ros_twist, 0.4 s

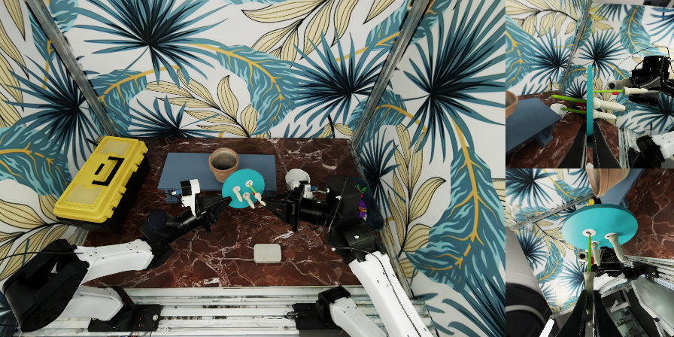R 209 -106 340, 35 92 -20, -40 -4 -91, 10. L 255 1 276, 44 -86 24, -86 -34 38, 6. Camera -115 -56 882, 62 -2 -78, -1 -100 2

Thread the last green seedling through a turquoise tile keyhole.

right_twist: {linear: {x: 0.000, y: 0.000, z: 0.000}, angular: {x: 0.00, y: 0.00, z: 0.00}}
right_gripper: {position: 0.000}
left_twist: {linear: {x: 0.000, y: 0.000, z: 0.000}, angular: {x: 0.00, y: 0.00, z: 0.00}}
left_gripper: {position: 0.000}
